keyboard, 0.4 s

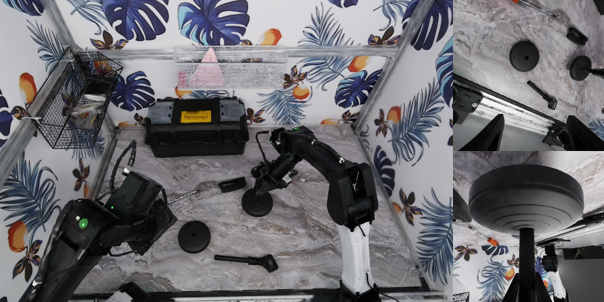R 104 758 452, -61 71 -35, 47 -4 -88, 15. L -158 611 264, 22 90 37, 70 -41 58, 67. Camera 883, 0 77 64, 100 0 0

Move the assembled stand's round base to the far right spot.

R> d28 f2 w45 e9 x15 L> x1
